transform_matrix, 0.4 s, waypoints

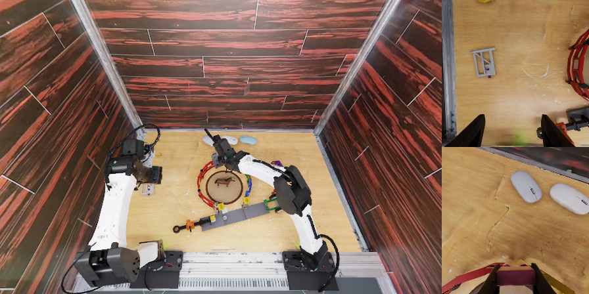R 455 64 114, 64 29 -71, 42 -91 0, 36. L 264 330 235, 38 0 -93, 0 -100 0, 59. Camera -114 51 911, 62 0 -78, 0 -100 0
right matrix: 0.646 0.417 0.639 0.455 0.299 -0.909 0.291 0.064 0.703 0.003 -0.712 0.114; gripper: 0.036
left matrix: 0.926 -0.003 0.379 0.264 -0.003 -1.000 0.000 0.330 0.379 -0.001 -0.926 0.235; gripper: 0.059

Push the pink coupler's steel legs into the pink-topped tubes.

right matrix: 0.644 0.419 0.640 0.453 0.301 -0.908 0.291 0.063 0.703 0.005 -0.711 0.109; gripper: 0.021
left gripper: 0.060
